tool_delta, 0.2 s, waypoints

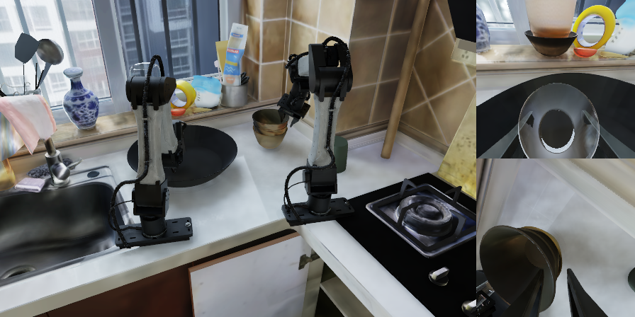R 178 596 1195, -16 92 35, 87 30 -40, 33. L -256 642 1131, -31 28 91, 94 -4 34, 68. Camera 898, 0 53 85, 100 0 0

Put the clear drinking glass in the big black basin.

R500500500500500500467 L501500500500500500515
